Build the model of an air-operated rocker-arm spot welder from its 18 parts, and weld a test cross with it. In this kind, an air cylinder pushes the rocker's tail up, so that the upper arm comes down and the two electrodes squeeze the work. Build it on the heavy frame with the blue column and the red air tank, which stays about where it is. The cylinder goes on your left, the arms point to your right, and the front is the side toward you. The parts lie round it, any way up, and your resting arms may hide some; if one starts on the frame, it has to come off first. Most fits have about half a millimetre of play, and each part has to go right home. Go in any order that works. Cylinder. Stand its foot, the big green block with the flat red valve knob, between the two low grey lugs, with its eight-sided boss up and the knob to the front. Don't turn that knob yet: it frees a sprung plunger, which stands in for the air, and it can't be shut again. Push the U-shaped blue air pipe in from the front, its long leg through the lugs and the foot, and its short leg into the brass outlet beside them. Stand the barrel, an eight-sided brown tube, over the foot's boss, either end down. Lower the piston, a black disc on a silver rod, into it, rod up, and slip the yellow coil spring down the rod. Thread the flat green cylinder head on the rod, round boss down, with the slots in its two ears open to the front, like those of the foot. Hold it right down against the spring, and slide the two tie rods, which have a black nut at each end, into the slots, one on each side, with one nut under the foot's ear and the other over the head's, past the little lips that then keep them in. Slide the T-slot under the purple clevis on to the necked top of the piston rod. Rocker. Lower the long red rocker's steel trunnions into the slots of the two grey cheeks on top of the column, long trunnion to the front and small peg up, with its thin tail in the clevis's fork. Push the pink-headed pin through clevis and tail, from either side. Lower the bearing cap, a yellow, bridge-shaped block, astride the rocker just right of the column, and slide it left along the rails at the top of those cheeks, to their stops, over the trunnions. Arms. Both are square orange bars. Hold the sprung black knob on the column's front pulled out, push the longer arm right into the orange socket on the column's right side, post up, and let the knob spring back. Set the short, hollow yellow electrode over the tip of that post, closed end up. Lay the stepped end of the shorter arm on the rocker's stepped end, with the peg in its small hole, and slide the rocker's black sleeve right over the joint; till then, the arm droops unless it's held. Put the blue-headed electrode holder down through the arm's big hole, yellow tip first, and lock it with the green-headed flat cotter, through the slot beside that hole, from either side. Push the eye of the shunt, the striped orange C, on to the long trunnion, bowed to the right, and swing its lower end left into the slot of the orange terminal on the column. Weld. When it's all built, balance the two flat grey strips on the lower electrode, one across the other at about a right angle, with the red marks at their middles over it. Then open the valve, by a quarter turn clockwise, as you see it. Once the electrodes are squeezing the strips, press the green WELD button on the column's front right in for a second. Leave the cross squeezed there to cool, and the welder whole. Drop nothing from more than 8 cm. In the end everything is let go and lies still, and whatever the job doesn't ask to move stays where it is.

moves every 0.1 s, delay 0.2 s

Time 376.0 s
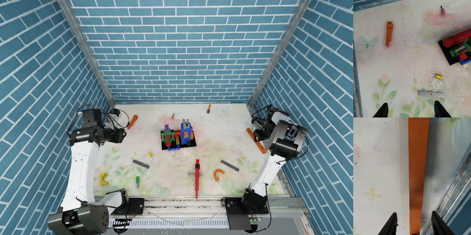C550 R632705376500600500597500526042 L427649353514579560597501477055

R500516501
R499514500
R499514500
R499513500
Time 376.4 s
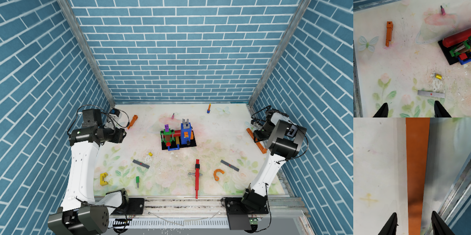C550 R632708376501600500597499526042 L427649353514579560597501477055

R499511500
R499510500
R499508500
R499508500
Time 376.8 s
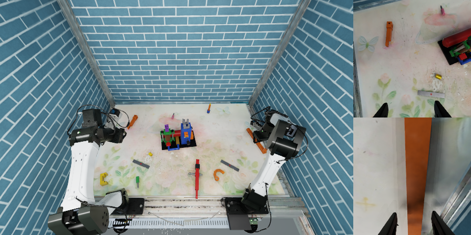C550 R633709376501600501597499526042 L427649353514579560597500477055

R499508499
R499507499
R499506499
R499504500
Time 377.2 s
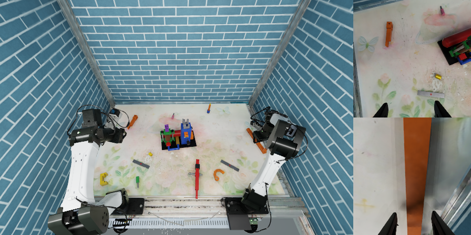C550 R633710376501600500597499526042 L427649353514579560597500477055

hold
hold
R499500500500500500460
R499500500500500500460
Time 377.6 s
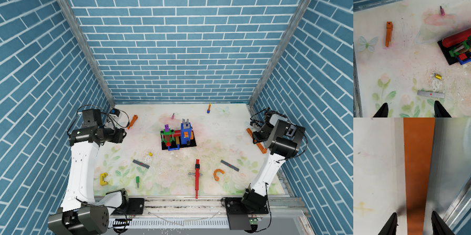C550 R633711376500600500597500526042 L427649353514579560597500477055

R499500500500500500481
R499499500500500500484
R499499500500500500483
R499500500500500500483
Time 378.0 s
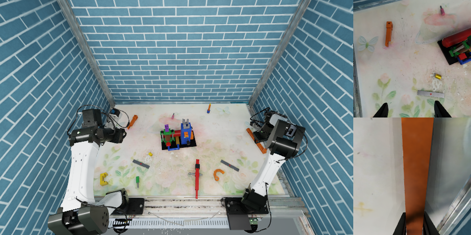C550 R633711376500600500597499526018 L427649353514579560597500477055

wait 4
R498496496498500501490
R496493493497500502490
R496486494497499501490
R495480494497498501490
R483472499499493500490
R474465506501488499490
R464463513504483497490
R459462517507481496490
R461466516508482496490
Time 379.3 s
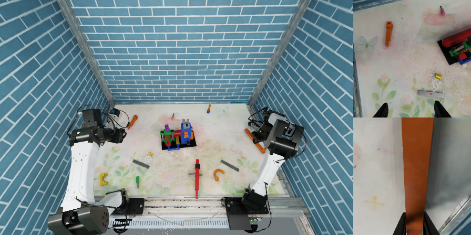C550 R628709375499600497595502532018 L427649353514579560597500477055

R462472509506483497490
R463475506505484497490
R462476504504484498490
R460478505504483498490
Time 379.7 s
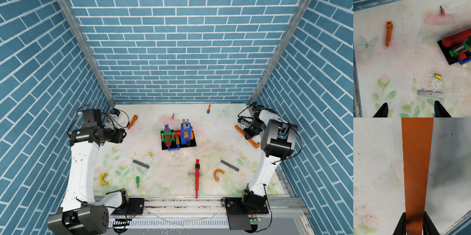C550 R613703379500600501587499549018 L427649353514579560597500477055

R459481506503483499490
R459484504502484499490
R458487504501484499490
R458489504501484500490
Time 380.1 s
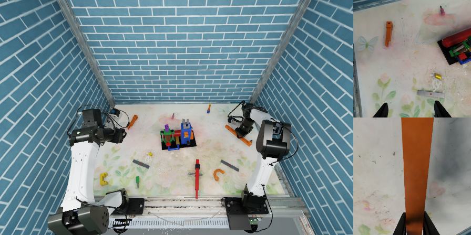C550 R599701381500600501577499564018 L427649353514579560597500477055

R460491504500484500490
R460492507501485500490
R461494510503486500490
R463496513503487500490
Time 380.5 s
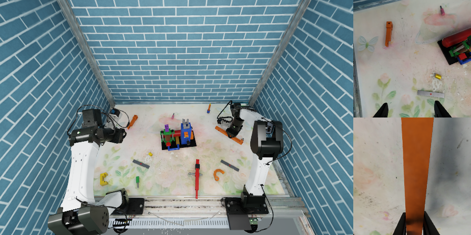C550 R583701381500600500563500578018 L427649353514579560597500477055

R472497512503490500490
R480501513504493500490
R487504512504495500490
R489506512504497500490
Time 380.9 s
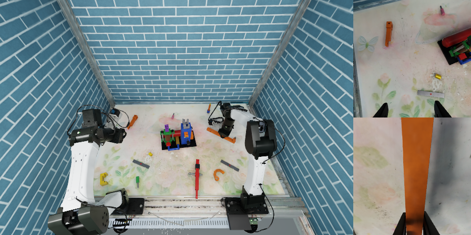C550 R573703382500600500554500584018 L427649353514579560597500477055

R491507510504497500490
R493507506502498500490
R497506502
R499506501500499500490
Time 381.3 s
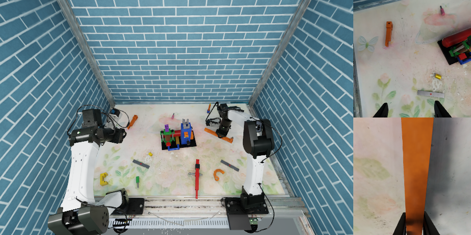C550 R570705383500600502551499586018 L427649353514579560597500477055

R499506499499500500490
R499506499499500500490
R499505499
R499503500
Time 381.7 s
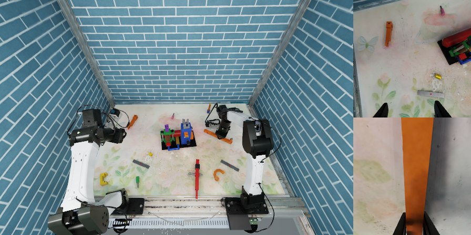C550 R570707383500600501551500586018 L427649353514579560597500477055

R499500502
R499499504
R499499503
R499498503
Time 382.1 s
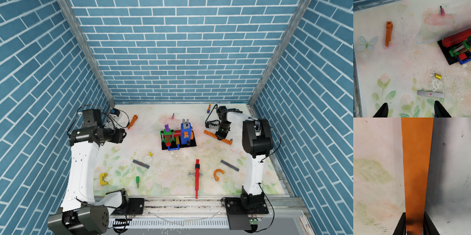C550 R570709382500600500551500586018 L427649353514579560597500477055

R499498503
R499497503
R499498503
R499497503
R499498503
R499498503
hold
